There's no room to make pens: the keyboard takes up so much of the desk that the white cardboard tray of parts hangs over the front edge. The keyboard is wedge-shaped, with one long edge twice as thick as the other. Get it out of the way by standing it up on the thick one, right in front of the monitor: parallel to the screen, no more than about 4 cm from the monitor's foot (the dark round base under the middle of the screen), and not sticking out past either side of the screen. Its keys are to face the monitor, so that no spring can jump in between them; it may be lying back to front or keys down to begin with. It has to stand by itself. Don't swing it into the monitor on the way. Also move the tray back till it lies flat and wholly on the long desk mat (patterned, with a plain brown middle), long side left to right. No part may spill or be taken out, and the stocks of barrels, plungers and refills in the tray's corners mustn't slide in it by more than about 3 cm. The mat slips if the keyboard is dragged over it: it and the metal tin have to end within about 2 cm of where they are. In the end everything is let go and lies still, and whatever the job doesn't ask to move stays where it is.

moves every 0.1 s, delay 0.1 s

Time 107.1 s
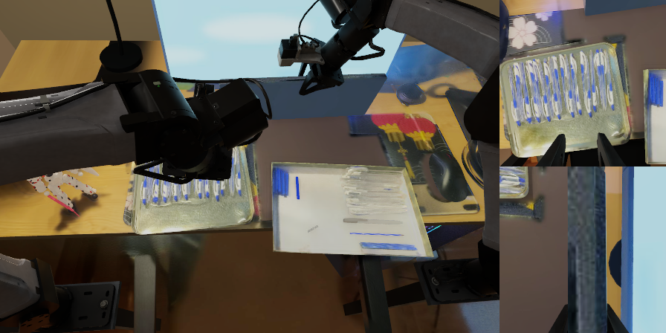C559 R535625376455589507491488599030 L482613319500590543600501498033

R511506494496501495500
R511506494496501495500
R511505494496501495500
R511505495496501495500
R511505494496501495500
R511505494496501495539 L508503498500495501500
R511505494496501495539 L517506495500490502500
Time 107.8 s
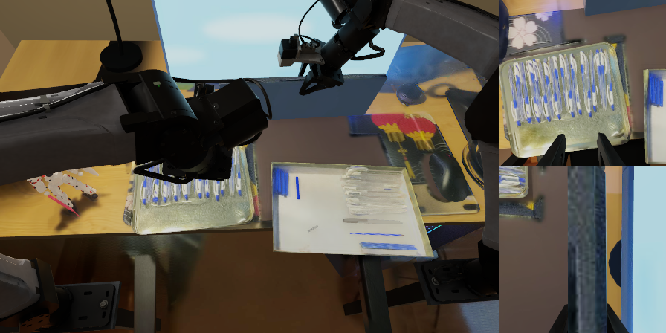C559 R537626375459591506491489599045 L482614318500590543600501498033

R504501497498500499523 L533510491501490502500
R493495500500499504500 L542512487502492501500
R490490499499497509500 L551516482503494499500
R491485497498496512500 L557520478503496497500
